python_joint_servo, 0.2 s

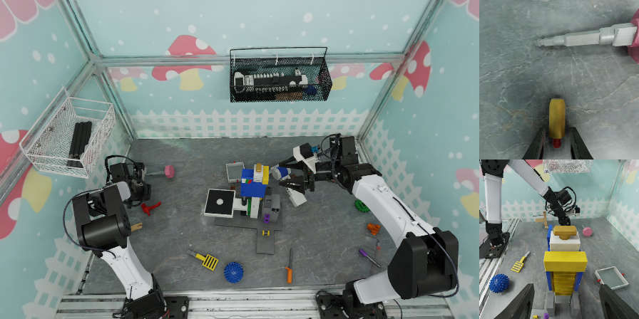R joints 9 85 70 -27 -69 -41, 317 -91 289, 11 96 -24, 99 -11 1, 67. L joints 22 110 63 -13 12 21, 420 437 19, 52 0 -85, -2 -100 -1, 28. Camera -121 48 892, 63 -1 -77, -1 -100 0
right.servo_j([0.164, 1.483, 1.216, -0.479, -1.205, -0.723])
right.gripper.move(0.067)
left.servo_j([0.378, 1.924, 1.102, -0.226, 0.205, 0.367])
left.gripper.move(0.028)

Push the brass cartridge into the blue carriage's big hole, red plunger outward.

right.gripper.move(0.066)
left.servo_j([0.380, 1.927, 1.104, -0.225, 0.211, 0.375])
